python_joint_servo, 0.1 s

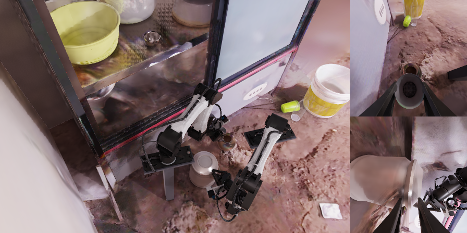R joints 134 197 89 -32 67 53, 11 -14 156, 87 42 -24, 22 10 97, 30. L joints -49 174 59 76 22 17, 219 -124 207, 18 -79 -58, -98 -22 -1, 48. Camera -484 321 1423, 57 -15 -81, -25 -97 0
right.servo_j([2.330, 3.439, 1.557, -0.564, 1.177, 0.918])
right.gripper.move(0.030)
left.servo_j([-0.861, 3.040, 1.033, 1.328, 0.387, 0.303])
left.gripper.move(0.048)

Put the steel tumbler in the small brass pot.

right.servo_j([2.331, 3.446, 1.556, -0.562, 1.177, 0.920])
left.servo_j([-0.856, 3.098, 1.033, 1.409, 0.488, 0.341])
left.gripper.move(0.042)
